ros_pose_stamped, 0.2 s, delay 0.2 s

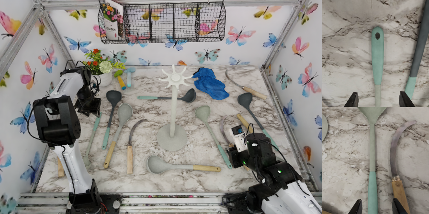R 193 -244 89, 63 20 -75, 31 -95 0, 36. L 378 366 74, -8 4 -100, -10 -99 -3, 44. Camera -106 31 835, 56 1 -83, 0 -100 -2
right_pose: {position: {x: 0.1933, y: -0.2438, z: 0.0893}, orientation: {x: -0.923, y: -0.146, z: -0.351, w: 0.055}}
right_gripper: {position: 0.0361}
left_pose: {position: {x: 0.3778, y: 0.3660, z: 0.0737}, orientation: {x: -0.998, y: 0.052, z: 0.040, w: 0.017}}
left_gripper: {position: 0.0443}

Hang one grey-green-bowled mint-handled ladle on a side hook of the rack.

right_pose: {position: {x: 0.1934, y: -0.2437, z: 0.0894}, orientation: {x: -0.923, y: -0.146, z: -0.351, w: 0.055}}
right_gripper: {position: 0.0357}
left_pose: {position: {x: 0.3749, y: 0.3656, z: 0.0556}, orientation: {x: -0.997, y: 0.044, z: 0.062, w: 0.014}}
left_gripper: {position: 0.0448}
